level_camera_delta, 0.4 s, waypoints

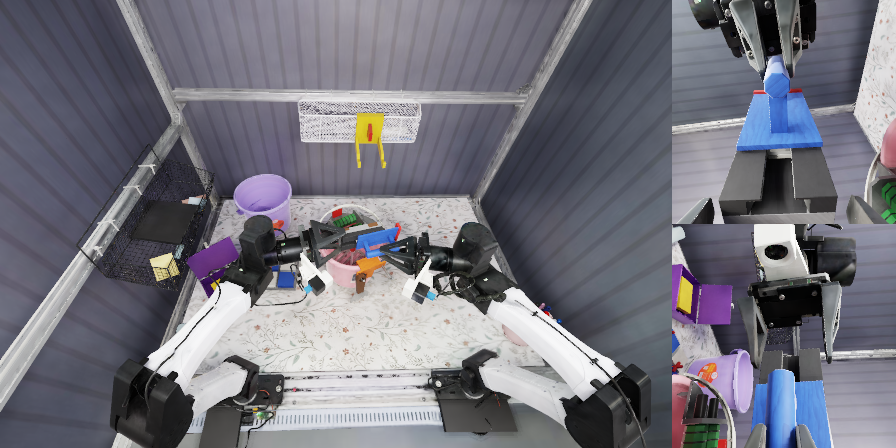R 119 530 361, -99 3 15, -2 -100 7, 16. L 7 525 390, 96 3 26, -6 99 8, 73. Camera 878, 1 76 64, 100 -1 0

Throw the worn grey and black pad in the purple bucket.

R500498500501500501484 L511497506498498499499
